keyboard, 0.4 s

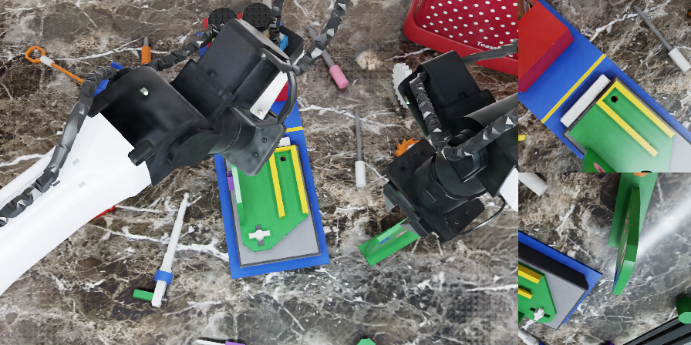R 168 690 212, -20 98 0, 62 12 -78, 23. L -7 644 304, 31 87 39, 78 0 -62, 33. Camera 853, -1 93 36, 100 1 0

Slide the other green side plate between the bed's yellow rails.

R> a13 f26 s13 k1 e1 l5 x1 L> r1 w1
